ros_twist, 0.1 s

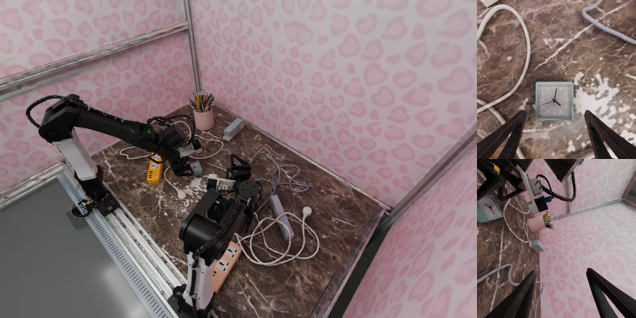R 387 -67 172, 44 89 6, 17 -15 97, 75. L 326 135 50, 45 -19 -87, -39 -92 0, 87. Camera 1 -466 826, 48 46 -75, 69 -73 0

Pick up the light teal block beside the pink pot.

right_twist: {linear: {x: 0.000, y: 0.000, z: 0.000}, angular: {x: 0.00, y: 0.00, z: 0.00}}
right_gripper: {position: 0.076}
left_twist: {linear: {x: 0.015, y: -0.006, z: -0.034}, angular: {x: 0.05, y: 0.04, z: 0.00}}
left_gripper: {position: 0.086}
